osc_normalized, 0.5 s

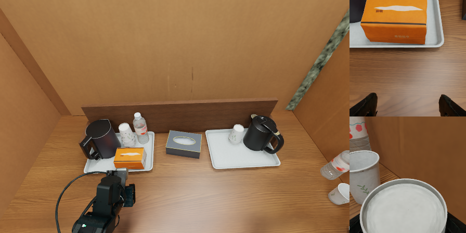R 58 -672 79, 75 -64 -19, -65 -76 -2, 59. L 216 233 153, 71 1 -70, 1 -100 0, 54. Camera -43 31 820, 69 0 -73, -2 -100 -2

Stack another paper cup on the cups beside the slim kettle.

[0.248, 0.241, 0.208, 0.043, -0.002, -0.016, -0.09, 0.000, 0.000, 0.000, 0.000, 0.000, 0.000, -0.24]
